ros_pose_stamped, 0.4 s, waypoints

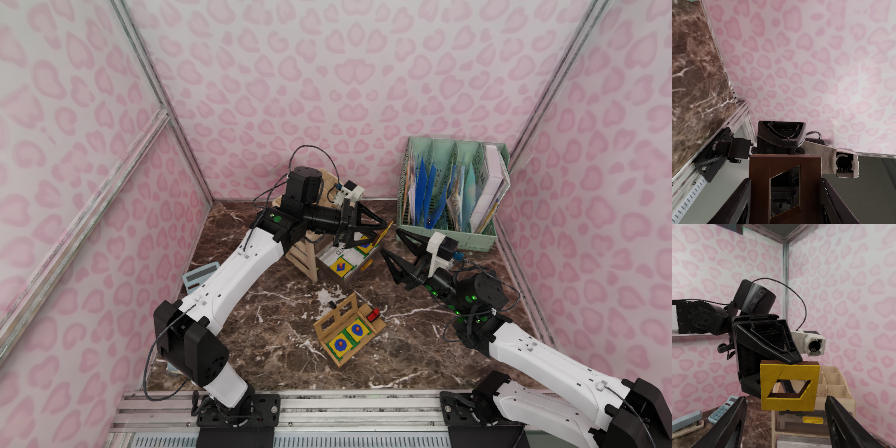R 253 -65 376, 58 75 33, 79 -61 -1, 63. L 280 -31 385, -11 -98 -19, -11 -18 98, 49. Camera -117 55 887, 64 1 -77, 0 -100 -1
right_pose: {position: {x: 0.2526, y: -0.0654, z: 0.3761}, orientation: {x: -0.520, y: -0.253, z: -0.732, w: 0.361}}
right_gripper: {position: 0.0633}
left_pose: {position: {x: 0.2800, y: -0.0305, z: 0.3852}, orientation: {x: 0.769, y: -0.077, z: -0.006, w: 0.635}}
left_gripper: {position: 0.0491}

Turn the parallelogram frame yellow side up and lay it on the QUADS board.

right_pose: {position: {x: 0.2675, y: -0.0501, z: 0.3813}, orientation: {x: -0.527, y: -0.248, z: -0.729, w: 0.360}}
right_gripper: {position: 0.0640}
left_pose: {position: {x: 0.2788, y: -0.0311, z: 0.3866}, orientation: {x: 0.767, y: -0.082, z: -0.005, w: 0.637}}
left_gripper: {position: 0.0382}
